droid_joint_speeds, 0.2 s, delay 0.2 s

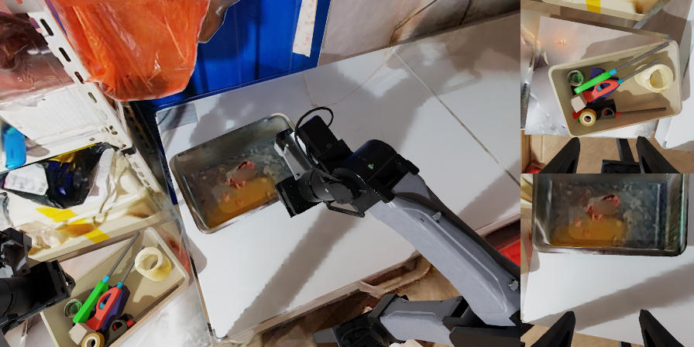R joints 21 81 89 -72 4 11, 302 -122 246, 42 10 -90, 16 -99 -3, 63. L joints 30 92 97 -84 9 20, 285 368 220, 24 -3 -97, 15 -99 6, 55. Camera 68 47 796, 47 -18 -86, -36 -93 0

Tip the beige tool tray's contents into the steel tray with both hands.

[0.26, 0.20, 0.01, 0.15, 0.05, 0.15, 0.42, 0.12, 0.19, 0.03, 0.01, -0.01, 0.03, 0.52]
